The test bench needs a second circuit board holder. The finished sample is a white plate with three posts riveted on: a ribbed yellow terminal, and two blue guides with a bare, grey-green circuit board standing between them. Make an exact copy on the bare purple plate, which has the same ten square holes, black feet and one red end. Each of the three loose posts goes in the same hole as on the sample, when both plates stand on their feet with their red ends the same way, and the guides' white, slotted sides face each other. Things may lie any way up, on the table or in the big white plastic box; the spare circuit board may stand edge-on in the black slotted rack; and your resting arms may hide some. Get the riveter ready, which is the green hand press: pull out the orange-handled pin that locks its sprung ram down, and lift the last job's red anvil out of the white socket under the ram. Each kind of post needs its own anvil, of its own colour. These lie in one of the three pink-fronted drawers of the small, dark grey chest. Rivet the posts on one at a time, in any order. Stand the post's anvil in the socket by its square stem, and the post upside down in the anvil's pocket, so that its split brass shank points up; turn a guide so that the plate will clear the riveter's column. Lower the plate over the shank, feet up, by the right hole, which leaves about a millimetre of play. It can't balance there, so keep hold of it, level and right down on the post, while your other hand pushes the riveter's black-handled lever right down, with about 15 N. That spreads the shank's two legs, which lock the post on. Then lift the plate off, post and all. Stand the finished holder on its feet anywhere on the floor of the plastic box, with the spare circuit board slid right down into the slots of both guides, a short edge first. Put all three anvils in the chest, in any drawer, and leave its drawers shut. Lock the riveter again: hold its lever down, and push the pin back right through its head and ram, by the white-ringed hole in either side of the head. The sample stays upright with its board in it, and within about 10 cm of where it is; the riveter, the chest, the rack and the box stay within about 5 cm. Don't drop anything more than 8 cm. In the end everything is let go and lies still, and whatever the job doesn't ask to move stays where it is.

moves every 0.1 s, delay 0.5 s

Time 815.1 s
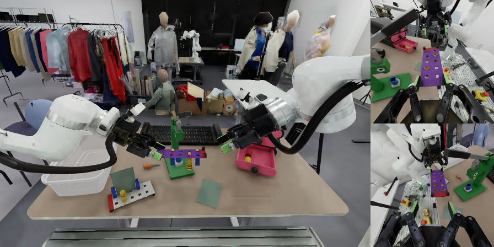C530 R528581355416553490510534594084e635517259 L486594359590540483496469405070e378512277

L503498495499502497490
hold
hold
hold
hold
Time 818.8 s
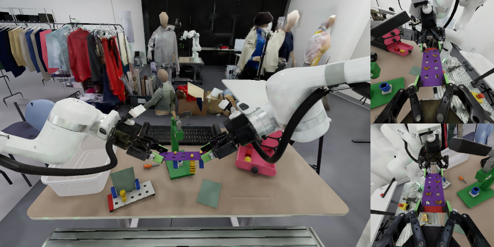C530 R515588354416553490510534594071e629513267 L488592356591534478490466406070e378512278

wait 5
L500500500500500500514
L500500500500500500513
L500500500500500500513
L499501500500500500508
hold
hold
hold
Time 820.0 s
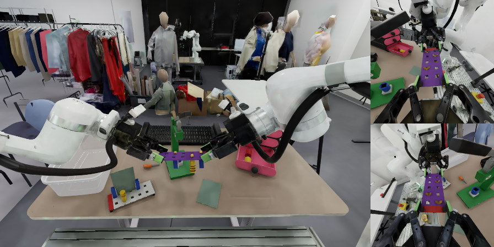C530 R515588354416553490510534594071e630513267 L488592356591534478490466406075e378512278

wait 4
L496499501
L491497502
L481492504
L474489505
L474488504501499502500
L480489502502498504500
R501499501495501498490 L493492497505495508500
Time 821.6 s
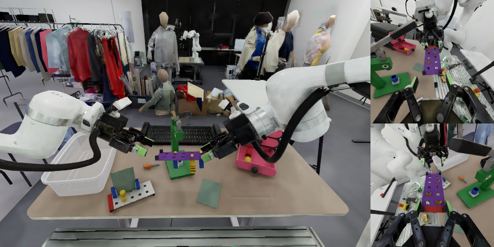C530 R515588354416553489511537592071e629513268 L476587359590540483495470405083e372515268

R504496505483503493490 L510497491510490515500
R504496505483503494490 L510497491509490514500
R504496505483503494490 L511497491510489513500
R504496506483503494490 L513496491511488512500
R504496505483503493490 L515497489512487510500
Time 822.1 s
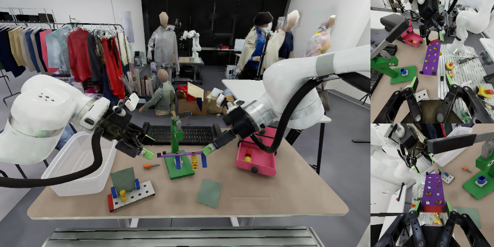C530 R517586355420556477520561577071e624511272 L481585354578563506517489402083e371520251

R504495505483503494490 L516496490512487509500
R504495506483504494490 L518496491513487507500
R504495506483504494490 L519496492514487506500
R504496505483503494490 L519497495515488504500
R504496505483503494490 L519497497515488502500
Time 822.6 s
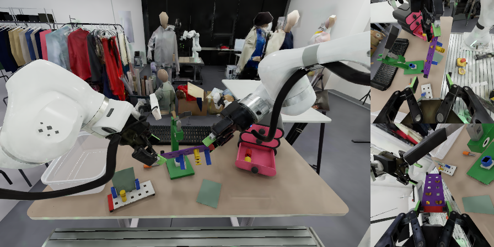C530 R519583357424555464532579552071e618509279 L488583349558574533536513408083e379526236

R504495506483504494490 L518499501516489500500
R503494506483504494490 L517501504517490500500
R503494506483504494490 L513502507517491499500
R503495506483503493490 L511502509516492499500
R503495506483503494490 L508502507511494499500
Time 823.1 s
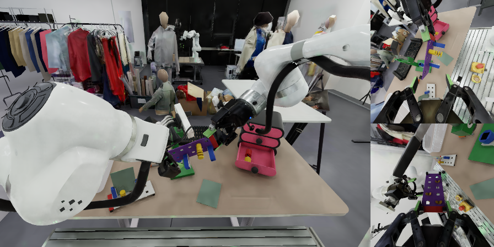C530 R521580360427549453544587523071e612508286 L497581345541566563552539424083e393536220

R503495506483504494490 L506502504507496499500
R504496506482504494490 L504500501503499499500
R504495505482504494490
R501497504490502497490
R501498504491502497490
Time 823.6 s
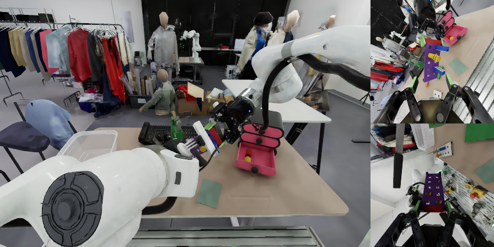C530 R523577362429541443555583491071e607509294 L503582349530545584562558447083e408549209

R502496503486503495490
R502498504489502497490
R502499505490501497490
R500497503487502496490
R501497504489502497490
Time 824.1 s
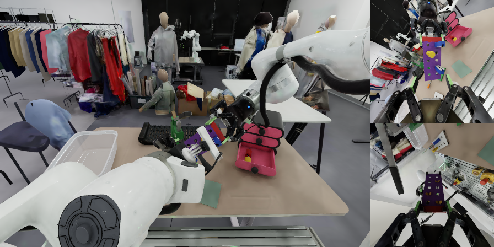C530 R525575364428532439560573467071e603510300 L504582349530543585563559449083e412553208

R502500503493502498490 Le502505498
R500500501497501499490 Le502505498
hold
hold
hold
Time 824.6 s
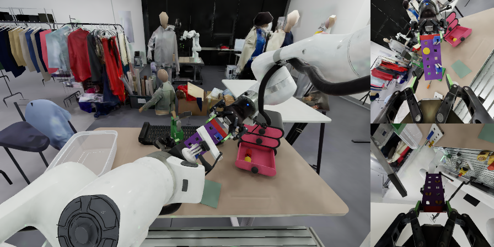C530 R526573366427523436563560450071e601511304 L504582349530543585563558449083e412553208

hold
hold
hold
hold
hold
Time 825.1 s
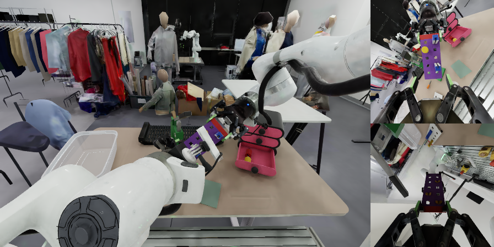C530 R526573366427522436563558448071e601511305 L504582349530543585563558449083e413554208

hold
L501502503
L502504506
L505508512
L507510516
L508511517
L507509514
L506507510
L504504506
L504504505
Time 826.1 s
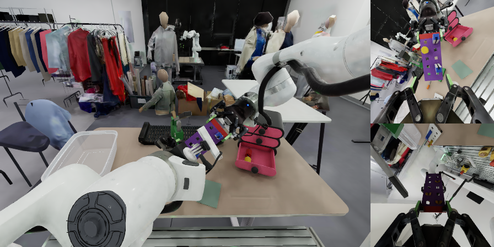C530 R526573366427521436563558448071e600511305 L505585353530543585563558449083e417551210

L503504505
L503504507
L503504507
L504503504
L503503503
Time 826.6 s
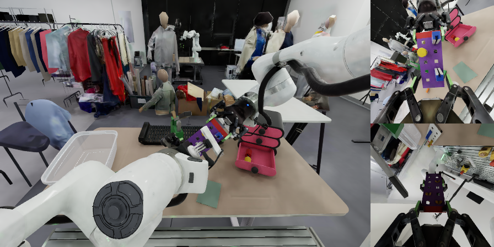C530 R526573366427522436563558448071e600511305 L507588358530543585563558449083e424546215

L503503503
L502503503
L502501502
hold
hold
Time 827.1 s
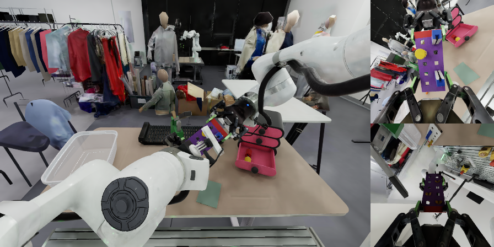C530 R526573366427522436563558448071e600511305 L508589361530543585563558449083e427544218

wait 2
L500501499500501499460
L500500499500501499460
L499501499499500500460
L500500500500500501460
L500500499500500500460
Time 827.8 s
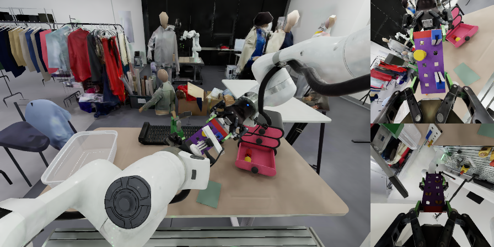C530 R526573366427522436563558448071e600511305 L509590362530543585563558449083e428543219

L501500499500500500460
L501500499500500500460
hold
hold
hold
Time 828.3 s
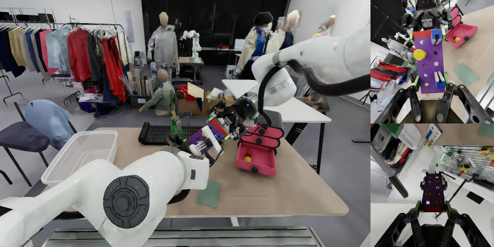C530 R526573366427521436563558448071e600511305 L509590362530543585563558448070e428543219

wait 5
R500499500500500500514
R500499500500500500514
R500499500500500500514
R500500500500500500508
L497500502
L497499502
L499498502
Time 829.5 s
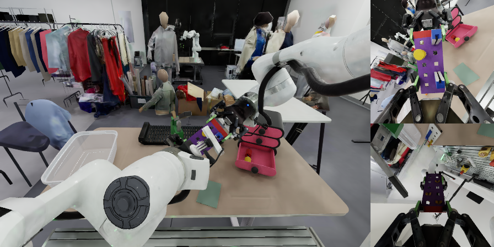C530 R526573366427521436563558448076e600511305 L509590361530543585563558448070e428543219

hold
hold
hold
hold
R504499503
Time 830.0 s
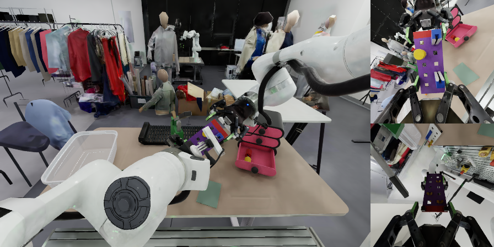C530 R526573366426521436563558448084e600511305 L509590362530543585563558448070e428543219

R507498506
R516495514
R521494520
R521499520502499498500 L499501500
R517505517503499495500 L497501500499500500490
R508518508507500490500 L489503501495498500490
R503527504509501487500 L482505501492496500490
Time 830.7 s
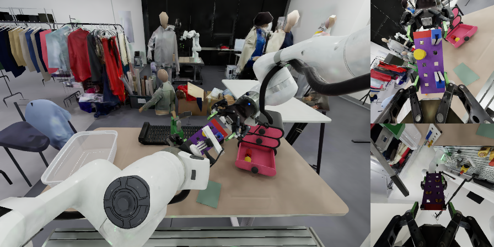C530 R529572368426522436563558448084e600511306 L509590362530543585563558448070e428543219

R497533498511501485500 L473508500488494501490
R495534497511501485500 L468509500487493501490
R496535498512501484500 L465508502487493501490
R497534498512501484500 L466508502488493501490
R497533498512502484500 L467508503489492501490
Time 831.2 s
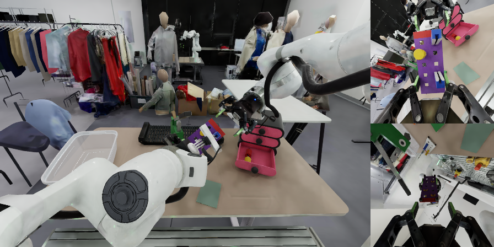C530 R537578375430537438570554453084e600512308 L505591363528548583565555447070e426541220

R497534498511502485500 L467506504490492500490
R497534498511502485500 L466506505491493499490
R497534498512501484500 L465507505491493499490
R497532498512501484500 L467508504491493500490
R497531498512502484500 L468507504492493500490
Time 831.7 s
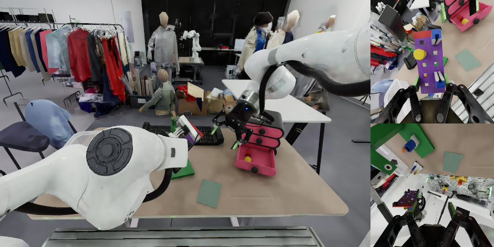C530 R535596375445567451583540462084e602510300 L488596365516567573572543445070e420538220

R498532499512502484500 L466506506492493500490
R498531499512502484500 L465506506492493499490
R498530499512502484500 L467505506493493499490
R499530500512502484500 L468506506494493499490
R498529500511501485500 L467507506494493499490
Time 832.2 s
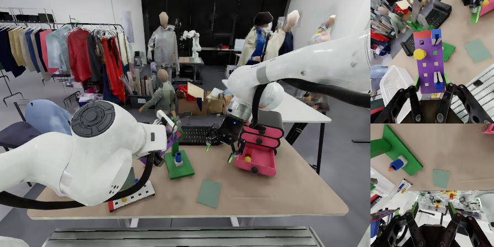C530 R534613374467589468592522467084e603509295 L471600368508577563580533449070e419536221

R497528500510501486500 L467506506493493498490
R499519502508501490500 L467506507494493498490
R499512501506501493500 L467506507494493498490
R500504502502501497500 L468506507494493499490
R500502501 L467506507494493499490
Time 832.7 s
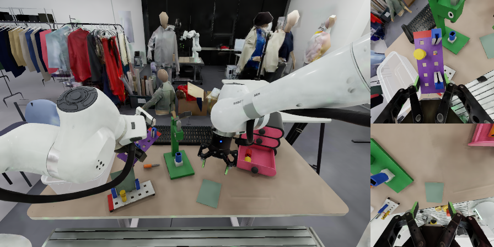C530 R533629373494599489595502468084e600509294 L453603371502585553587525457070e421534224

L468505508494493498490
L468505507494494498490
L468504507494494497490
L468504508495493497490
L468504509495494497490
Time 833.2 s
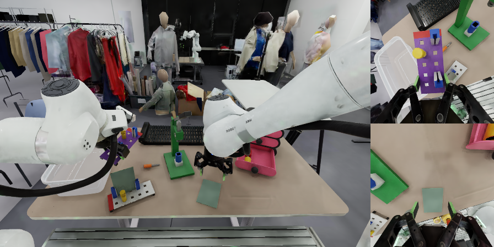C530 R532635373505600497594494467084e596509295 L435607375498590544593518468070e425530231

L469505509495494497490
L469504509495494497490
L469504508495494497490
L470505508495494497490
L471506508496494497490
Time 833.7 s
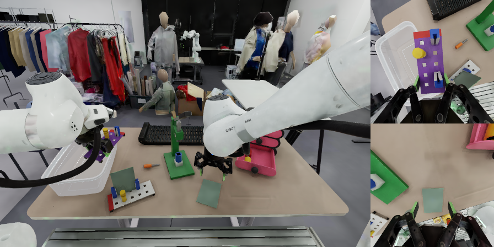C530 R532635373505600497594494467084e595509296 L417609380498594535597510478070e427524241

L478512506497496498490
L484518504497497498490
L494527502
L497532502
L502535500
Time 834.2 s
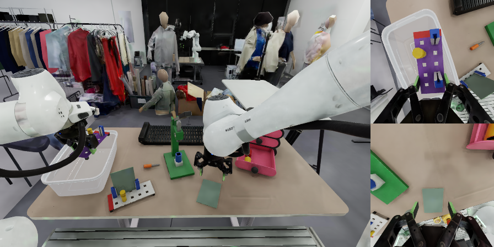C530 R532635373505600497594494467084e595509296 L401613385501596527599502490070e426517255

L502534499
L502519500
L502517501
L502517500
L501523499
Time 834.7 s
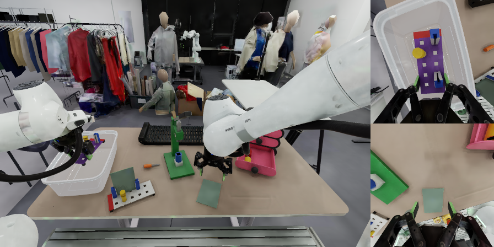C530 R532635373505600497594494467084e595509296 L396626386502597524600500493070e421513266

L500513500
L501508500
L502509499
L501512499
L501509500
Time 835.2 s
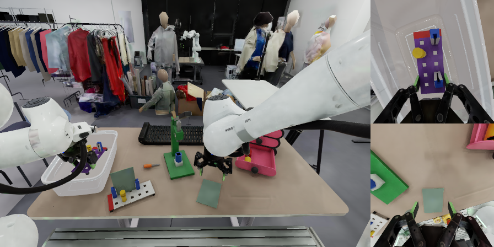C530 R532635373505600497594494467084e595509296 L396638386502597525600500493070e417511275

L501506500
L502505500
L501507499
L501507499
L501506499
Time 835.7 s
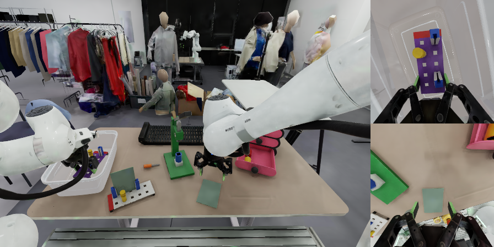C530 R532635373505600497594494467084e595509296 L396643386502597525600500493070e414510280

L501503500
hold
hold
hold
L501500499500500500514
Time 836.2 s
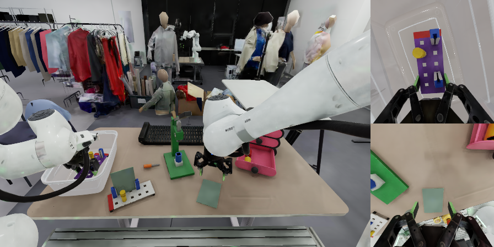C530 R532635373505600497594494467084e595509296 L396646386502597525600500493070e412510283

L501500499500500500513
L500500499500500500513
L500500499500500500508
hold
hold
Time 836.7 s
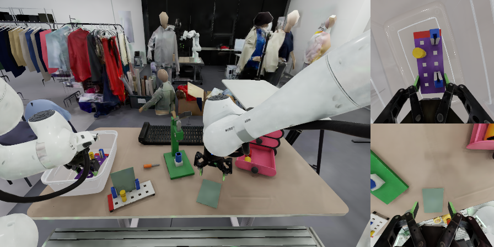C530 R532635373505600497594494467084e595509296 L396646386502597525600500492070e412510284

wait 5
R500506500501500501500 L500486500
R500513500 L500472500
R500519499502500502500 L501462500
R500520500502500503500 L501464499
R501515499 L500471500
R501512499 L499471500
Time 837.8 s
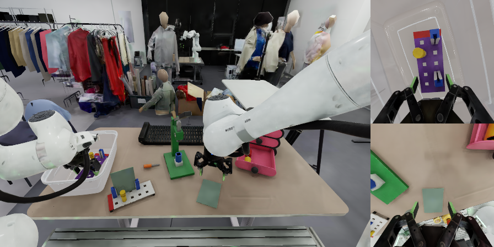C530 R532636373505600497594494467084e595510296 L396645386502597525600500493083e414510280

R500509500501500501500 L499473500
R499508500 L499476499
R500507499 L499481499
R500504500 L499485499
L498487500
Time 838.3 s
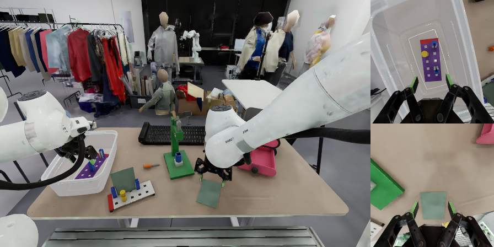C530 R533644373502600499594498466084e593510298 L397627386502597526600500492083e421513267

L498490500
L498492500
L498493500
L498493499
L498493499
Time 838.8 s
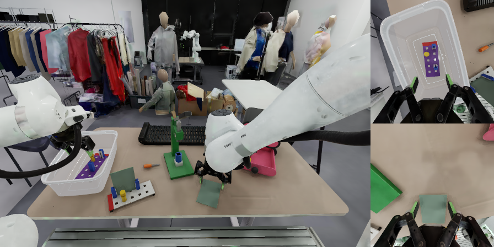C530 R532647373502600500594498466084e592511300 L397617386502597526600500492083e424515261

L498493500
L498496500
L497499500
L497500499
L498500500
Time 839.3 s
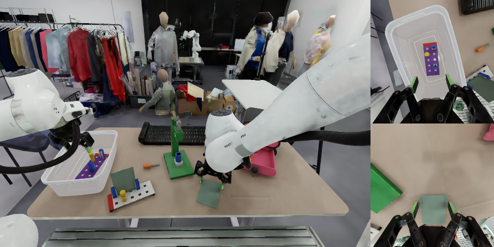C530 R532647373501600500594499466084e592511300 L397613386502597525600500492083e425515259

hold
hold
hold
hold
hold
hold
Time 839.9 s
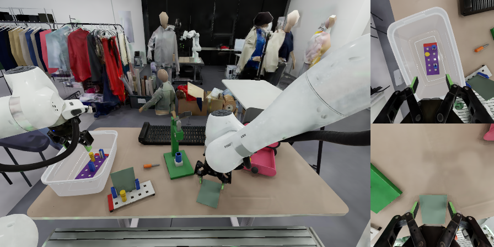C530 R532647373501600500594499466084e592511300 L397612386502597525600500492083e425516259

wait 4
R500500501500500501500
hold
hold
R500501500
R500502500
R500503500
R500504501
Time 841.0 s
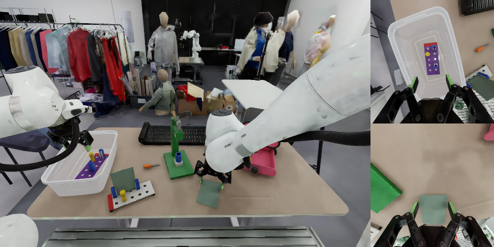C530 R533647373500600500594500466084e592511300 L397612386502597525600500492083e425515259

R499504501
R499504501
R499504501
R499504501
R499504501
R500503501
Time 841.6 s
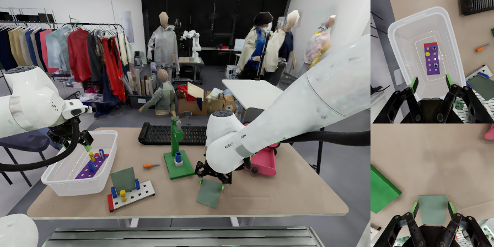C530 R533648373501600500594500466084e591511300 L397612386502597525600500492083e425515259

R500502501
hold
hold
hold
hold
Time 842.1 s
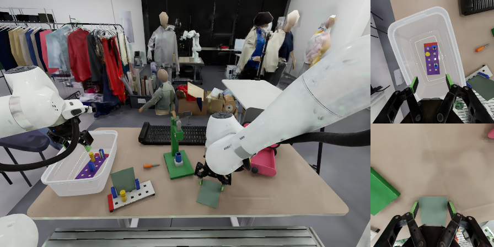C530 R533649373501600500594499466084e591511301 L397612386502597525600500492083e425515259

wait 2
R499501500500500500460 L500500500500500500460
R499501500500500500460 L500500500500500500460
R500501499500500500460 L500500500500500500460
R502502499500500500460 L500500500500500500460
R502502499500500500460 L500500500500500500463
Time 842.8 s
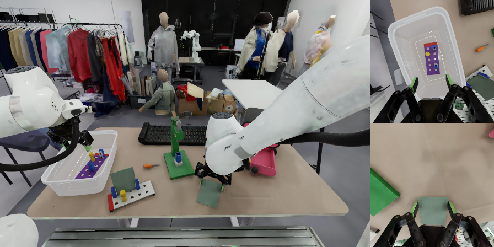C530 R533650373500600500594500466084e591511301 L397612386502597525600500492083e425515259

R502502499500500500460 L500500500500500500472
R502502499 L500500500500500500481
R502502499 L500500500500500500490
R502502499
R502502499
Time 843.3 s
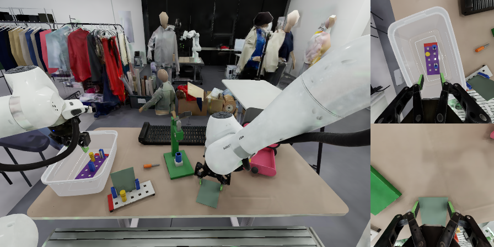C530 R532649373500600500594500466080e590511301 L397612386502597525600500492044e425515259

R502502499
R502502499
R502502499
R502502499
R502502499
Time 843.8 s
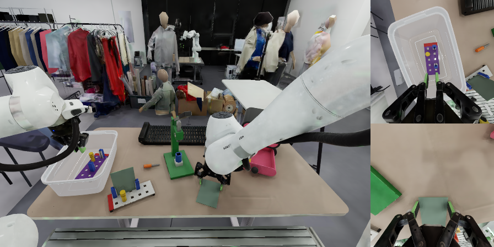C530 R532649373500600500594500466080e591511300 L397612386502597525600500492025e425515259

R502502499
R502496499 L504497498499501499500
R502490499 L508495497498502498500
R500476498501499500490 L518488494496505496500
R497464497 L524484491494507494500
R490464493505496502490 L529480489492508492500
R484470491509492504490 L529481489492508492500
R478479487513490506490 L530482490492509492500
R476481486514490507490 L531482491493509492500
R475481486514489507490 L530481491493508492500
R475481486514489507490 L530480490493508493500
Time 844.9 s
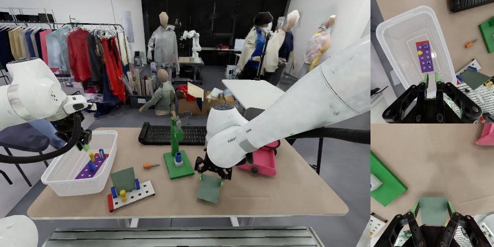C530 R530637373498600503595502469080e596509294 L406606382511598515598491484025e423515258

R474480487514490507490 L530481490493508493500
R474480487514490507490 L529481491493507493500
R485487493509493504490 L518489495496505495500
R486486495508494503490 L517489495497505496500
R479481495510491504490 L521488492496505495500
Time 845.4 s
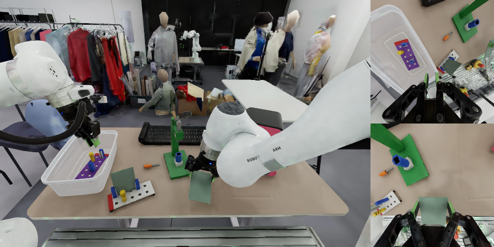C530 R517627366483595525598519492080e604508285 L421596377525597499593476471025e419514260

R477480492509492504490 L522487493495505495500e490497507
R481483493508493503490 L519487495495505495500e489496509
R477479495510491504490 L520488494495506495500
R476480493509492504490 L520486494496505496500
R478480494508493503490 L521487494496504496500
